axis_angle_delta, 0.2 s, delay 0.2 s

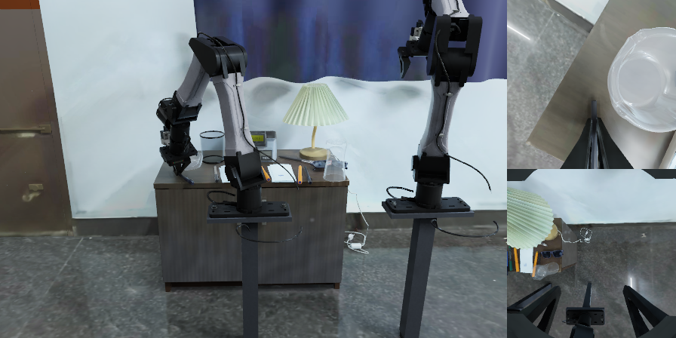R 274 -279 493, 47 0 -88, -2 -100 -1, 92. L 316 447 188, 38 15 -91, 50 -87 7, 8. Camera -1026 257 691, 94 -4 -35, -4 -100 -1

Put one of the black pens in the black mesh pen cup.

right position: 0.0 0.0 0.0
left position: -0.6 -0.4 3.4; rotation: -0.07 -0.83 -0.56 1.6; gripper: 0.0
